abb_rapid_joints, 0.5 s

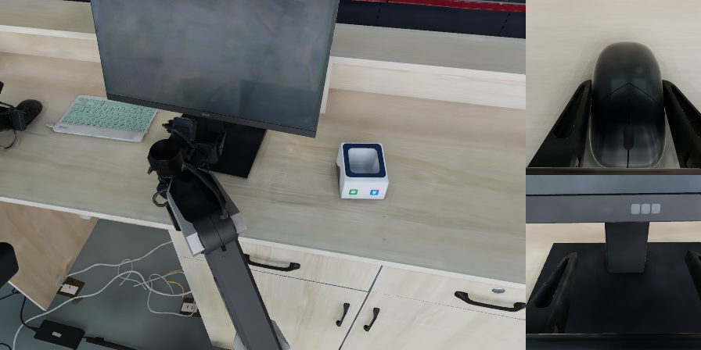R joints 30 134 -66 -65 -45 1, 525 -178 76, 96 -27 -1, -27 -96 0, 84. L joints 2 149 -118 -2 -12 8, 660 329 18, 89 -18 -42, -20 -98 0, 53. Camera -124 -321 690, 64 1 -77, 0 -100 -1
T_ROB_R: MoveAbsJ [30.2,134.1,-65.9,-65.0,-45.4,1.1], vmax, fine, tool0;
T_ROB_R: g_MoveTo 84.0;
T_ROB_L: MoveAbsJ [2.0,149.0,-118.4,-1.5,-11.9,8.2], vmax, fine, tool0;
T_ROB_L: g_MoveTo 52.7;

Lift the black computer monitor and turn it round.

T_ROB_R: MoveAbsJ [30.9,135.6,-67.1,-66.1,-46.8,1.0], vmax, fine, tool0;
T_ROB_R: g_MoveTo 84.6;
T_ROB_L: MoveAbsJ [2.4,149.0,-118.0,-2.0,-11.9,8.2], vmax, fine, tool0;
T_ROB_L: g_MoveTo 11.9;
